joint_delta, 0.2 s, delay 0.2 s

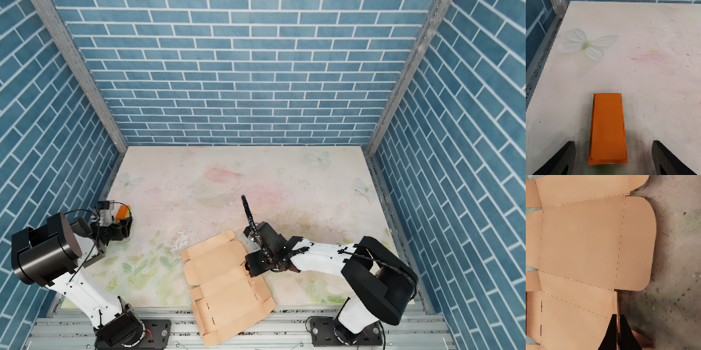R joints 49 89 39 -11 -17 26, 184 -19 34, 9 55 -83, 48 -75 -45, 2. L joints 37 108 33 38 36 22, 368 460 17, 86 -8 -51, -7 -100 4, 69. Camera -120 -49 889, 63 -2 -78, -1 -100 2

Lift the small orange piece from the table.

R500500500500500500499 L492515510531477488474
